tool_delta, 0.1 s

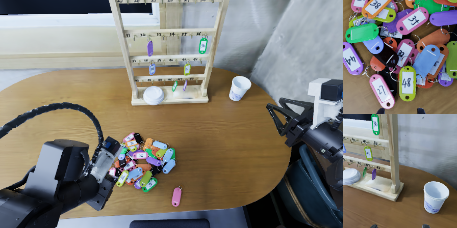R 261 329 252, -43 18 88, 90 1 44, 38. L -158 479 118, 22 88 43, 88 1 -48, 29. Camera 548, 1 83 56, 100 -1 0

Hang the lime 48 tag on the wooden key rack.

R500500500500500500501 L502507532497513501501
